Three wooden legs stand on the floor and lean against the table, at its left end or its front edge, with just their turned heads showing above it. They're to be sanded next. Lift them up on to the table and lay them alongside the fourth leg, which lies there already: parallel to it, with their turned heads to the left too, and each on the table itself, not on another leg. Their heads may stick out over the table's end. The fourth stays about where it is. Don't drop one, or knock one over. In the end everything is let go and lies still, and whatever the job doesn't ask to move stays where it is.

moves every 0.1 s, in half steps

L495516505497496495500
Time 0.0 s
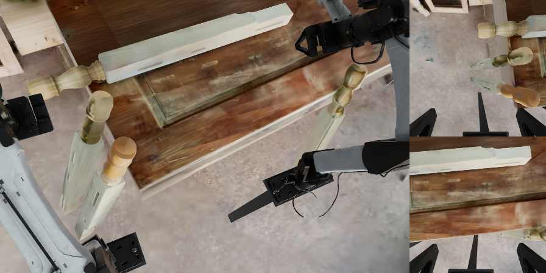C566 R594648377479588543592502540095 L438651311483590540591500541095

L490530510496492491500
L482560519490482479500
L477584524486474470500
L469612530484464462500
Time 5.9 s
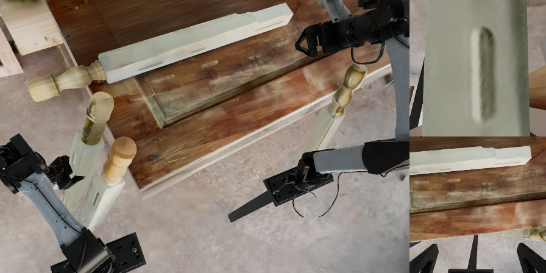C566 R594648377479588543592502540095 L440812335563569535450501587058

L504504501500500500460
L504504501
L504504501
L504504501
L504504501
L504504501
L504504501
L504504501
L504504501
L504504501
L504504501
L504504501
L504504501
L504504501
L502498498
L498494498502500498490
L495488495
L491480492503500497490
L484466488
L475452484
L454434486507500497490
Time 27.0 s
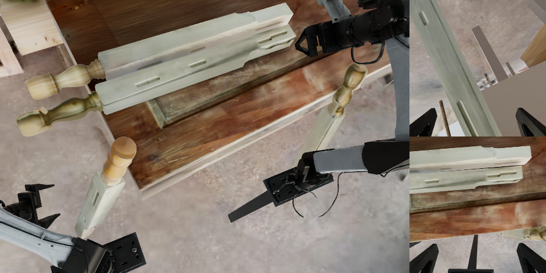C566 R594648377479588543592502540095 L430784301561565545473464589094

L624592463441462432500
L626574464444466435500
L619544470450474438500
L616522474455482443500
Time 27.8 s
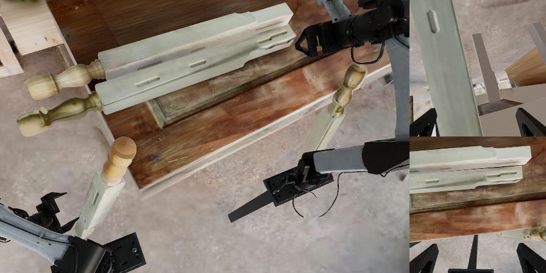C566 R594648377479588543592502540095 L437805301557563552450477583094

L600462464464504447500
L600462464464504447500
L594462463466506450500
L586462459469504453500
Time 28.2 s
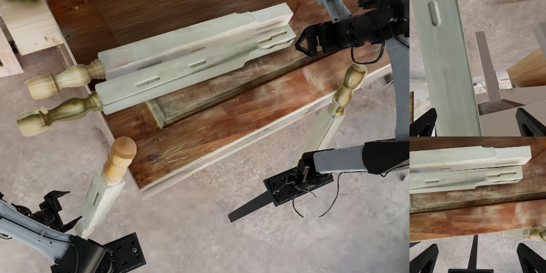C566 R594648377479588543592502540095 L440805302561563549449483585094

L574462459472502457500
L563464464477502462500
L553466471482502468500
L541468478485502472500
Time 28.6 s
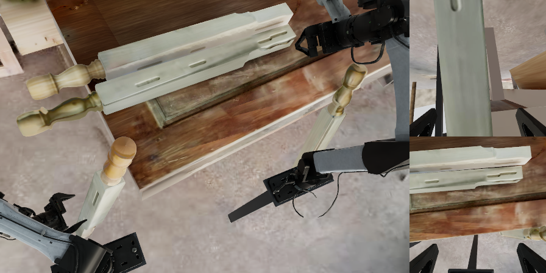C566 R594648377479588543592502540095 L445804299566561544449492586094

L534470483489500475500
L530474486492500480500
L522478491493500484500
L518482494497500487500
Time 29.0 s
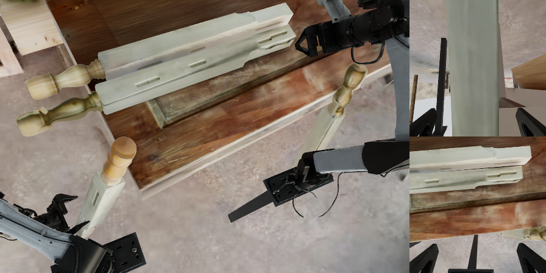C566 R594648377479588543592502540095 L448802297570558542449499586094

L513486495498500491500
L507490497
L504496501
hold
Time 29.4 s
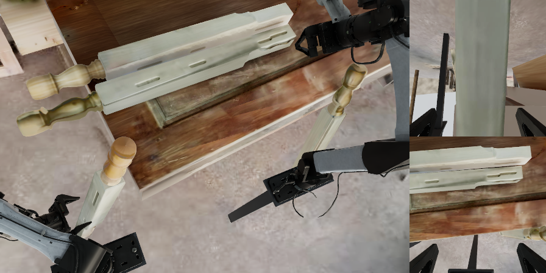C566 R594648377479588543592502540095 L449801296572556541449502586094

L497500503
L496500501
L498500502
L497500503
hold
L495500503
L495500503
L495500503
L506510511
L514518519501498504500
L529532529503498505500
L542544534501496504500
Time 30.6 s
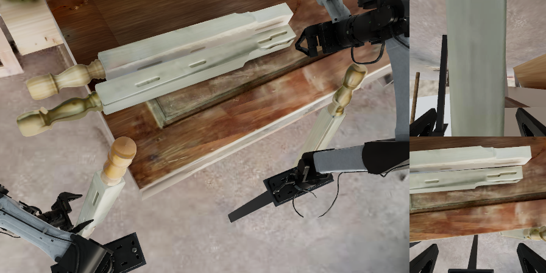C566 R594648377479588543592502540095 L452803299571557541450499587094

L546550532500494502500
L544550532500492502500
L529542527500492502500
L517534524500492502500
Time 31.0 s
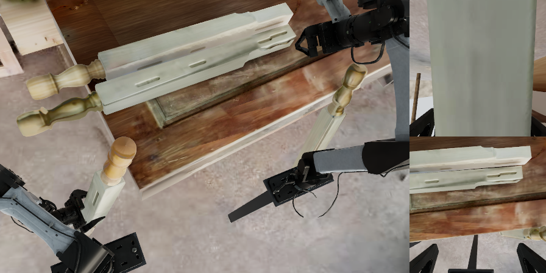C566 R594648377479588543592502540095 L460809303571557540451500587094

L506522518500492502500
L499516514500492502500
L497512512502494500460
L499508506500496500460
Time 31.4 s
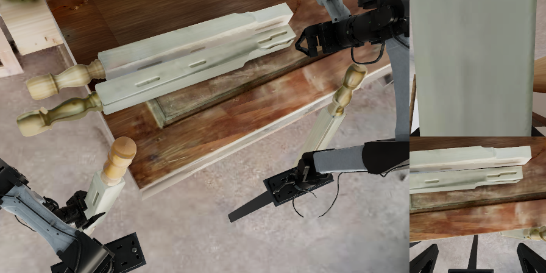C566 R594648377479588543592502540095 L460810304570558542449499586067

L501508504500496500460
L501508504500496500460
L501508504500496500460
L501508504500496500460
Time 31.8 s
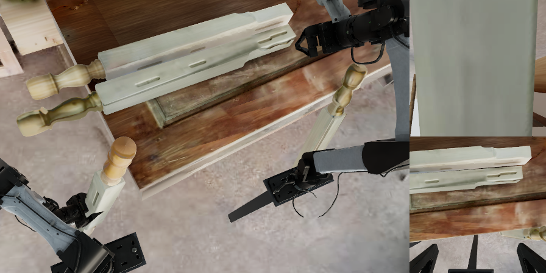C566 R594648377479588543592502540095 L460810304570558542449499586059

L501508504
L501508504
L501508504
L501508504
L501508504
L501508504
L501508504
L501508504
L501508504
L501508504
L501508504
L501508504
L501508504
L500504502
L498500502
L494494499500496498490
L490488498503496497490
L485474493
L478460489503498495490
L462438488503500497490
L448416493502500500490
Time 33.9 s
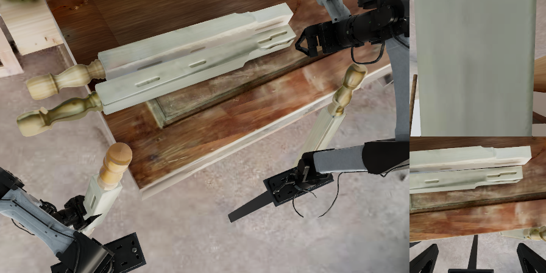C566 R594648377479588543592502540095 L458810301569559541450498586058

L428384503503502505490
L415354516509500504490
L411322526516500503490
L416302527518498500490
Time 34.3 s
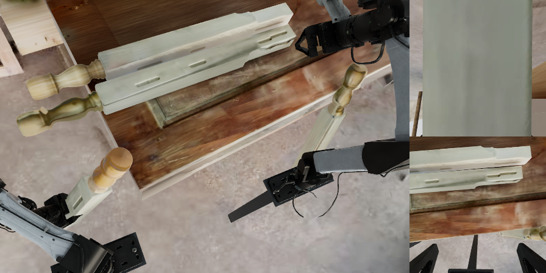C566 R594648377479588543592502540095 L441798300559572537455490589058

L432290520517500497490
L448288513515500495490
L461288508515502495490
L466288505515500497490
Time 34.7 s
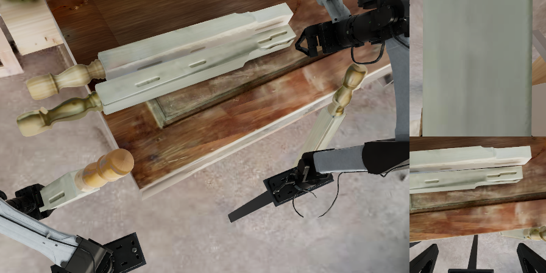C566 R594648377479588543592502540095 L427776301549579538461480590058

L468286507518500502490
L465284511519502506490
L457282517524502513490
L454280523528504522490
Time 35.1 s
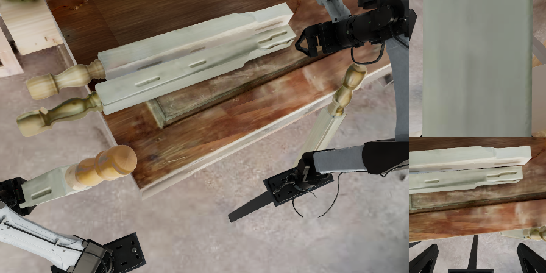C566 R594648377479588543592502540095 L419752300541583538466475591058

L459278528531506527490
L465278531531508529490
L473278539532510531490
L478276546534512534490
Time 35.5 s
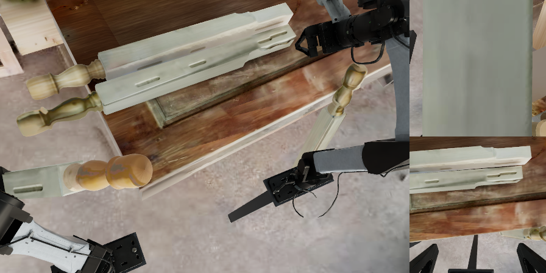C566 R594648377479588543592502540095 L413731301530586541475466591058

L481272559534514540490
L480266573537516547490
L484262593542522552490
L488260606547524557490
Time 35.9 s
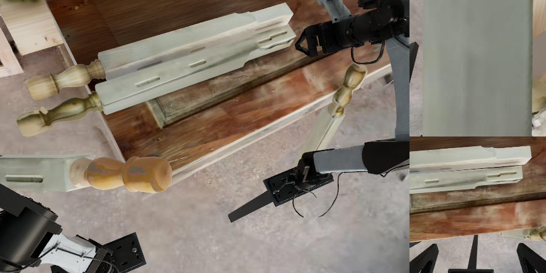C566 R594648377479588543592502540095 L414708306520589541489460591058

L495262618551526558490
L502262623553526560490
L509262631557528559490
L514260634561528560490
